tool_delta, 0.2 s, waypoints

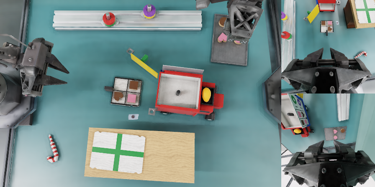R 211 610 319, -1 100 2, 20 -1 98, 38. L -250 696 214, 66 75 -9, -13 0 -99, 26. Camera 796, -4 97 23, 100 4 0

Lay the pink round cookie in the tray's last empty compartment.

R473521530500500504503 L500500500500500500501
